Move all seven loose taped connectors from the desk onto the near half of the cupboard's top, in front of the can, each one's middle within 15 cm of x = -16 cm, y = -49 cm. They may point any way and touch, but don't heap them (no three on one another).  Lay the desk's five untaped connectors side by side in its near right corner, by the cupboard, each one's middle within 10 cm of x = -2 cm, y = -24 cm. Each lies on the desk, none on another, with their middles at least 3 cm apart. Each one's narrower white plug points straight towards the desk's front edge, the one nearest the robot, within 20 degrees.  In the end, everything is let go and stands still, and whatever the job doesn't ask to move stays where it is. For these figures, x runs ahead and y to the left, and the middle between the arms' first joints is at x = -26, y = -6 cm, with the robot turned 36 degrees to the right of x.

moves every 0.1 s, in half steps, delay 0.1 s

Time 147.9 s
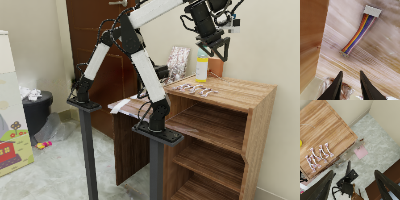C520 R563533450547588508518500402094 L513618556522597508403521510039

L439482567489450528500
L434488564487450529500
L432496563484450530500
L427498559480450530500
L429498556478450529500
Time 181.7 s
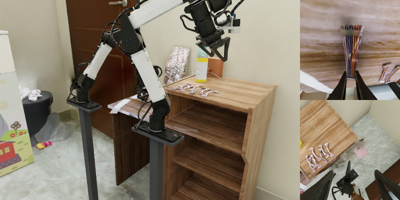C520 R563533450547588508518500402094 L493622577505599488577489437020

L559454423492492474500
L559454423490490474500
L558454421490490474500
L558454421490490474500
L560452422489492475500
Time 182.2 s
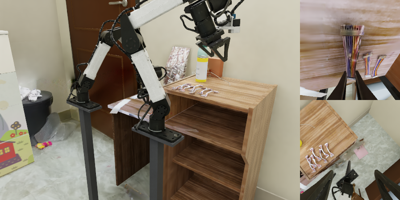C520 R563533450547588508518500402094 L499621560511598484575481437020

L562452421489492475500
L561452420487492475500
L557452418487492475500
L557452418487492475500
L560452417486492474500
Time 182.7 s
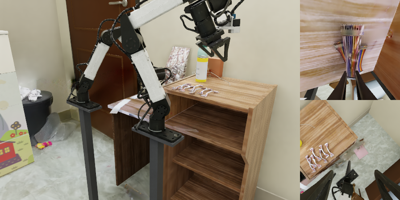C520 R563533450547588508518500402094 L506620544517597480573474437020

L560454422485492476500
L550454444487492476500
L543472463489490480500
L536488474490490482500
L532496477490492484500
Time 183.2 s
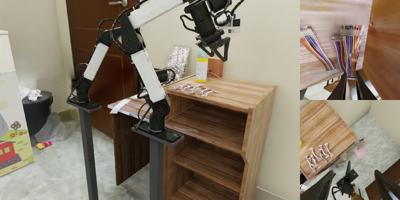C520 R563533450547588508518500402094 L511620532523595477571468438020

L529498480491494487500
L524504485492496490500
L518510489493496492500
L514514489492496494500
L513506491492496494500
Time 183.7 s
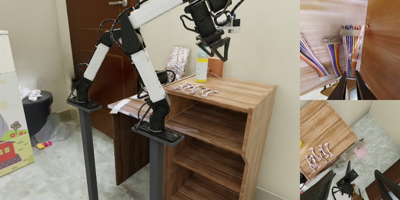C520 R563533450547588508518500402094 L513623531527594477571465439020

L515504491492496494500
L515502491492496494500
L513502491492496494500
L511502490492496494500
L511502490492496494500
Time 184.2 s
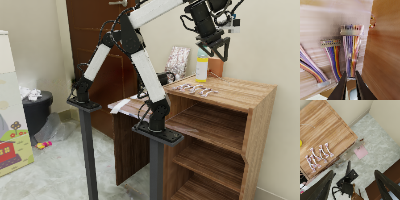C520 R563533450547588508518500402094 L513625531527593477571464439020

L513500491492498494500
L513498491492498494500
L513494491491498496500
L513492491494498495500
L511492490493498497500
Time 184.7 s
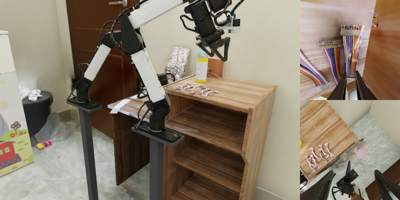C520 R563533450547588508518500402094 L513626531528593477571464439020

L510492492493498497500
L510492492493498497500
L511492494495498496500
L510494498
L509496500
L506496501
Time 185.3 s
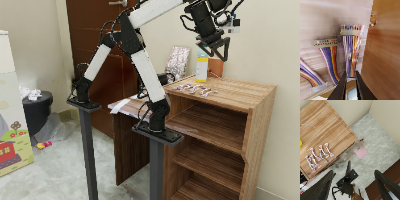C520 R563533450547588508518500402094 L514626529529592474571461441020

L504498502
hold
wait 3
L502498501500500500514
L502498501500500500508
hold
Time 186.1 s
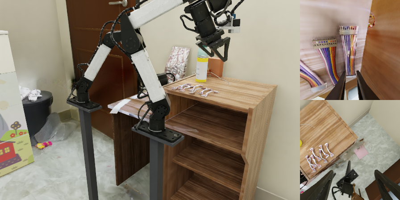C520 R563533450547588508518500402094 L515626529529592474571461441027

hold
hold
hold
hold
L490476508
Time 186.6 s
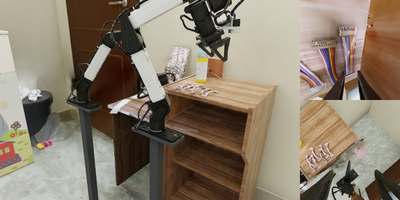C520 R563533450547588508518500402094 L515626529530592474571460441028

L479452517
L470442537503498503500
L466430555504498502500
L464442578507494503500
L460460587508494506500
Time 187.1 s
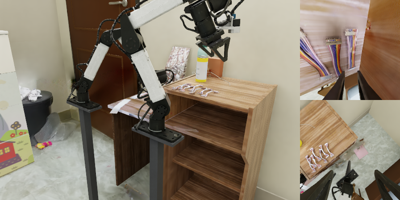C520 R563533450547588508518500402094 L513620533529592475572462443028

L459474587508496510500
L460476587511498509500
L464474589511498509500
L460476589513498510500
L456480592514498513500
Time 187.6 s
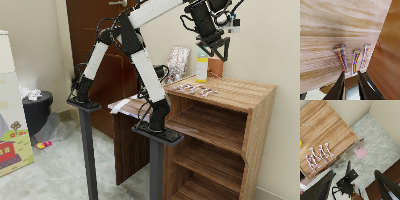C520 R563533450547588508518500402094 L508618549527594478578466447028

L452484590513498515500
L452486592513498515500
L448492591512498517500
L445498587511498520500
L443504586510496522500
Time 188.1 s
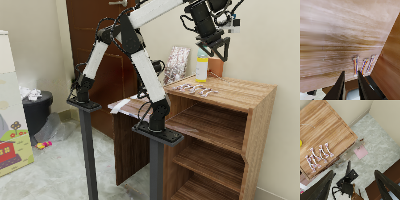C520 R563533450547588508518500402094 L504614566525596485581471450028

L442506584509496524500
L438506584507496523500
L438506584507498523500
L438504584507498523500
L439504582506498525500
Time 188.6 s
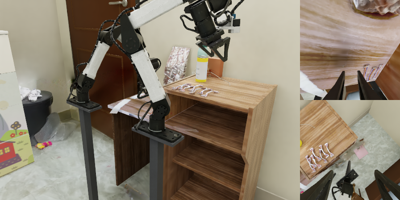C520 R563533450547588508518500402094 L500614583520598490586478453028

L438504579506498525500
L436504579504496524500
L434506578504496526500
L434504578504496526500
L436504574504496526500
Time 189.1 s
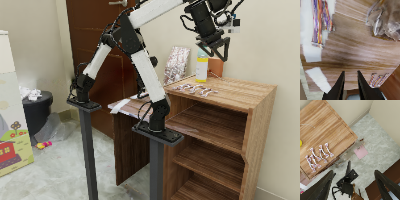C520 R563533450547588508518500402094 L495613600514599496589485457028

L442506546501500522500
L442506540499500522500
L445508534499500522500
L449506540499500522500
L450506532500500520500
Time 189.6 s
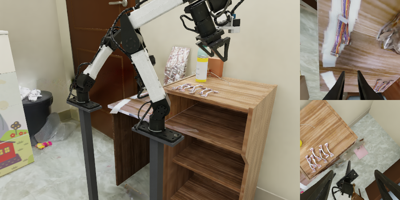C520 R563533450547588508518500402094 L491613611509600499591491460028

L451514522498500519500
L453520512496500518500
L458524510497500516500
L459524512497500516500
L461522513498500514500
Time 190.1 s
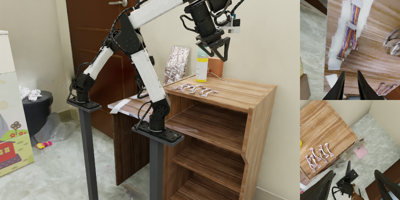C520 R563533450547588508518500402094 L489615615506600499592494461028

L462520516501500513500
L463520514501502513500
L466516513501502513500
L466512511500502511500
L469508510500502511500
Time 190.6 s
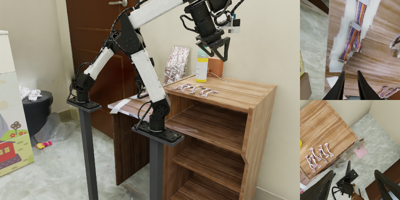C520 R563533450547588508518500402094 L488618616504600498592496462028

L470506508500502511500
L470504508500502511500
L471506506500502511500
L472506503500500511500
L478504499499500508500
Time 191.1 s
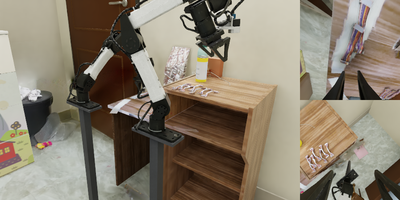C520 R563533450547588508518500402094 L486618618502600499592497461028

L486502496
L494502495
L497502497
L499502497
hold
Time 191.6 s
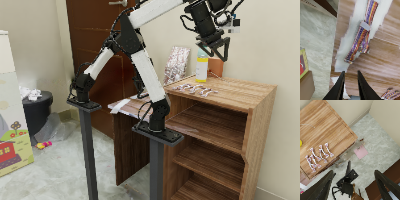C520 R563533450547588508518500402094 L484618618499600499592500461028

hold
L495510502500498500513
L489518506500494500513
L489520506500494500508
L491520505
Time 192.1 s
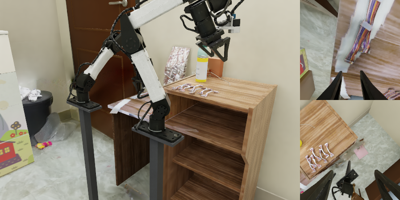C520 R563533450547588508518500402094 L483619618499600498592500461040

L499518502
L504516502
L504522502
L504526502
L504532502
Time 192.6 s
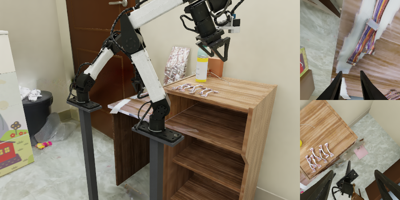C520 R563533450547588508518500402094 L482620618498600498593501462041

L505532502
L505524504
L506520505
L506518505
L505520504
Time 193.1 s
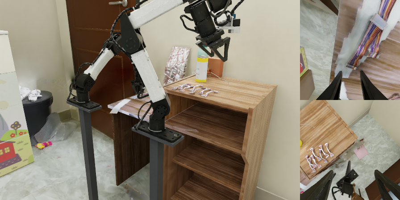C520 R563533450547588508518500402094 L482624618498600497593501462041

L505520502
L504520502
L505518502
L504516502
L504516502
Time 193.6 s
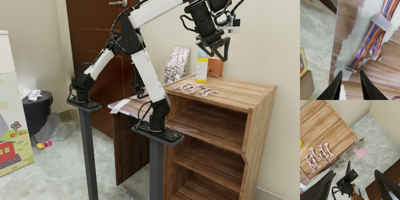C520 R563533450547588508518500402094 L482626618498600497593501462041

L504514502
L505514502
L505514502
L504512502
L504510502
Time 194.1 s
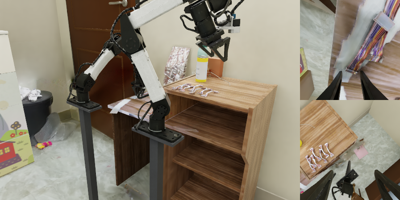C520 R563533450547588508518500402094 L482627618498600497593501462041

L504510502
L504508502
L505506502
L505504502
L504504502
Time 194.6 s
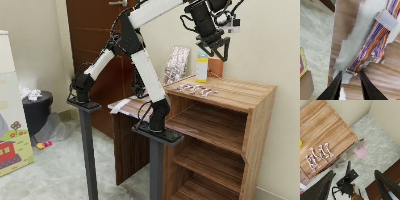C520 R563533450547588508518500402094 L482628618498600498593501462041

L504504502501498498495
L504504502501498498495
L504504502501498498494
L502504501501498498494
L501502498500498500494
L499502497500500500494
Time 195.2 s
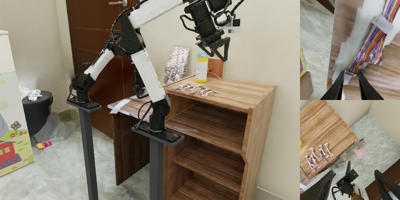C520 R563533450547588508518500402094 L483628618500600499593500462032

L499502497500500500494
L499502497500500500494
L497502497499500502494
L497502497499500502495
L497502497499500502507
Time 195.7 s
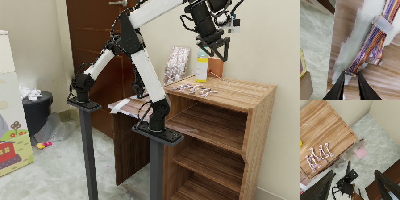C520 R563533450547588508518500402094 L483628619500600499593500462029

L499482497
L499460497
L499448497
L499434497
L499436497
L502438501
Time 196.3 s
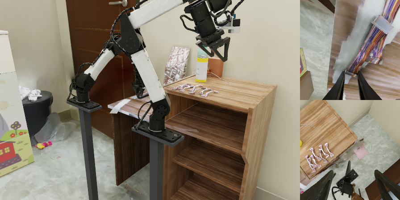C520 R563533450547588508518500402094 L482627618499600497593500462029

L505440504
L506440505
L507440508
L507440508
L507444508504500495500
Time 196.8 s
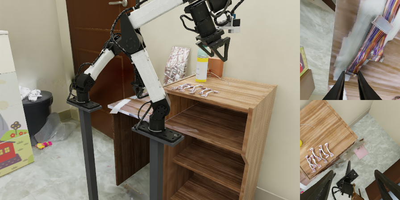C520 R563533450547588508518500402094 L482626617497600496593501462029

L507456508504500495500
L505476504
hold
L499510497
L499512497
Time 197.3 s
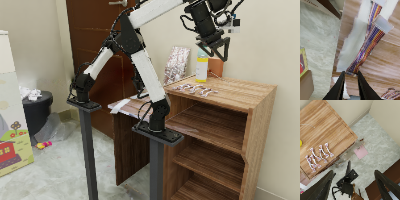C520 R563533450547588508518500402094 L483618619499600499593500462029

L501512498
L501512498
L501512498
L501510498
L501510498
L501510498
L501510498
L501510498
L501510498
L501510498
L500510500
L500510500
L500508500
L500504500
hold
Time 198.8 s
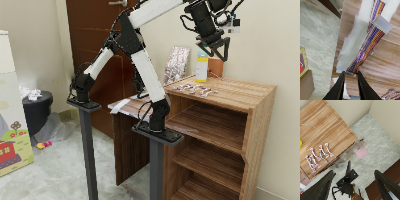C520 R563533450547588508518500402094 L482619618499600498593500462029

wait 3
L506496472500514500500
L513492447500530500500
L517484424500544500500
L532458420504554495500
L545436430512558488500
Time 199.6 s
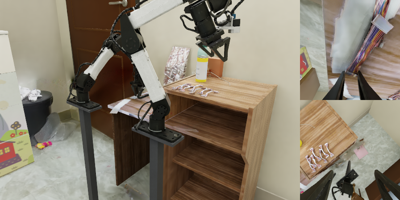C520 R563533450547588508518500402094 L480625609494600493589502454029

L546430437513560486500
L539440434510558487500
L534450430509558491500
L524460452506586492500
L519462478506612492500
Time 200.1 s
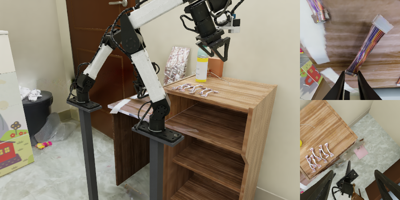C520 R563533450547588508518500402094 L486620594496600496568500427029

L515464500505634489500
L509464504504646491500
L506464505504652491500
L505464504504656491500
L505464502504658491500
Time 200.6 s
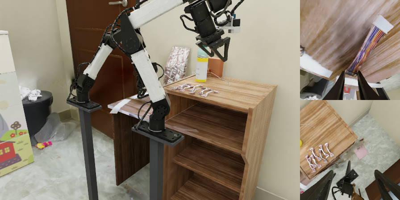C520 R563533450547588508518500402094 L488619592496600496500496400028

L505464502503658493500
L506464501503658493500
L505464502503658493500
L516464479502632495500
L525464454503604499500
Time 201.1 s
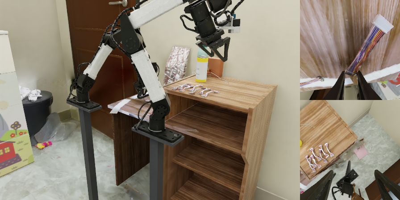C520 R563533450547588508518500402094 L488619593496600496422495437028

L535464432504582502500
L537464418505572504500
L531464417506564507500
L522464422507558510500
L517464424506554511500
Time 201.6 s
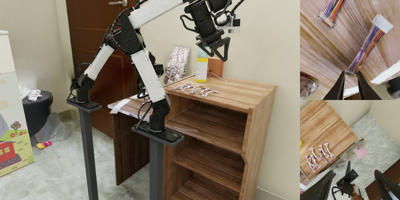C520 R563533450547588508518500402094 L496619580495600498402494480028

L515464423506554511500
L513466423507554514500
L515468428508552512500
L507468451507540510500
L502486472505528509500
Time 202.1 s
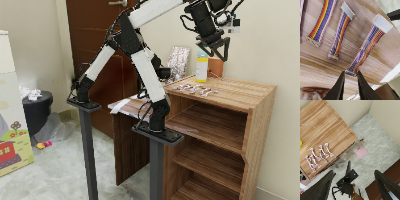C520 R563533450547588508518500402094 L502619564491600503401490510028

L495502487505520509500
L494512489505518509500
L493514490505516509500
L495520491504514506500
L494520493504512506500
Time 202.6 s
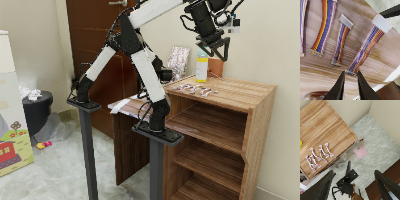C520 R563533450547588508518500402094 L503621561489599505402489517028

L493520497504510506500
L489516495503510508500
L487516494501510507500
L485516493501510507500
L485516493501510507500
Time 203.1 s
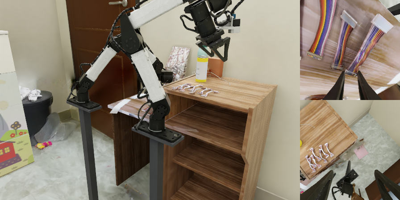C520 R563533450547588508518500402094 L504624562490599505402489518028

L484516493501510507500
L484514493501510507500
L485512493501510507500
L485510493501510507500
L485508493501508507500
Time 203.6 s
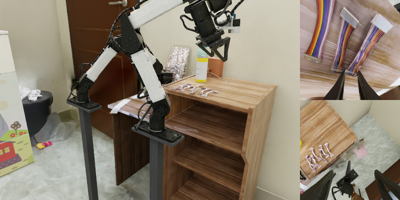C520 R563533450547588508518500402094 L504625562491599506402490518028

L484506493500508509500
L484504493500508509500
L482504492500508509500
L484502493501508507500
L485502493501506507500
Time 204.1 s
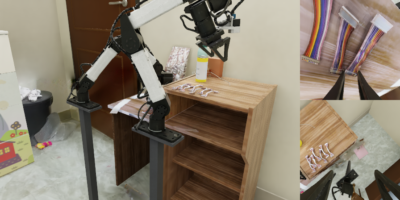C520 R563533450547588508518500402094 L504626561490599506403489519028

L488498497502504505500
L494496499
L494496499
L494498499
L496498498
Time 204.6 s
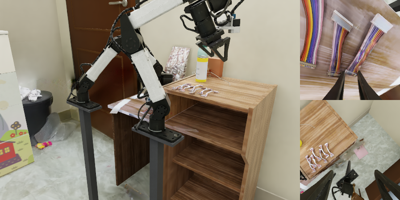C520 R563533450547588508518500402094 L503627561488599507403487522028

hold
hold
hold
hold
L500498500500500500514
